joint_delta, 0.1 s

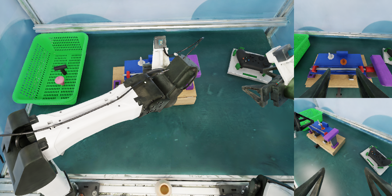R joints -20 67 61 -47 -44 -43, 306 -292 242, 64 51 -58, 62 -79 0, 91. L joints -55 105 88 -29 -50 -38, 374 -2 233, 89 7 -46, 8 -100 0, 58. Camera 2 6 708, 47 5 -88, 2 -100 -5

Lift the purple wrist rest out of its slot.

L464548558499445486499
